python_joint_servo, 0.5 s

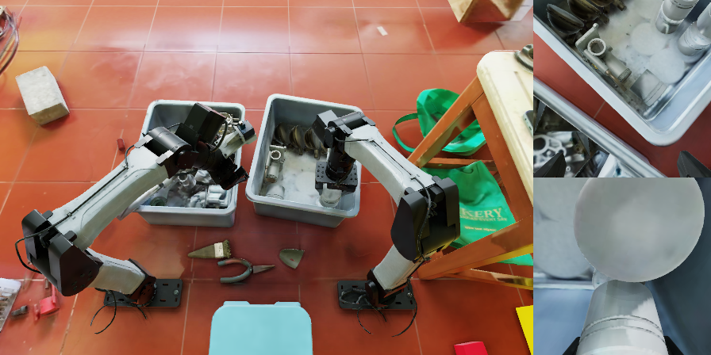R joints 25 98 82 -81 -2 30, 250 -190 129, -14 -1 -99, -10 -99 3, 54. L joints -36 84 78 -51 11 16, 280 64 215, 31 -47 -83, -83 -56 0, 82. Camera -121 -12 903, 47 0 -88, 1 -100 1
right.servo_j([0.428, 1.713, 1.425, -1.416, -0.041, 0.522])
right.gripper.move(0.054)
left.servo_j([-0.628, 1.458, 1.359, -0.897, 0.200, 0.283])
left.gripper.move(0.082)

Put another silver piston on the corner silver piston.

right.servo_j([0.419, 1.704, 1.393, -1.371, -0.059, 0.519])
right.gripper.move(0.013)
